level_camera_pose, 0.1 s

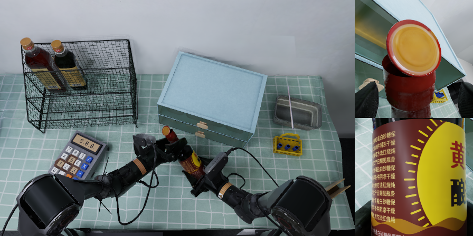R 63 862 231, -65 43 63, 70 0 72, 62. L 9 778 290, 76 15 63, 50 -75 -42, 63. Camera 937, 1 90 43, 100 -1 0
R516715308435543563570500572062 L502695322576515563550425458063

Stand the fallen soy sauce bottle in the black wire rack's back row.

R516714308435540564570500571022 L502695323576517563551425459062
